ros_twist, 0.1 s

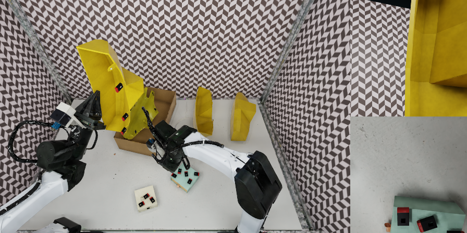R 259 -35 123, 15 17 -97, 85 -52 3, 28. L 300 168 470, 67 -38 64, -43 -90 -9, 3. Camera -117 -60 870, 64 1 -77, 0 -100 0

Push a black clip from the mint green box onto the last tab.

right_twist: {linear: {x: -0.001, y: 0.001, z: -0.004}, angular: {x: 0.00, y: 0.00, z: 0.00}}
right_gripper: {position: 0.028}
left_twist: {linear: {x: 0.000, y: 0.000, z: 0.000}, angular: {x: 0.00, y: 0.00, z: 0.00}}
left_gripper: {position: 0.000}
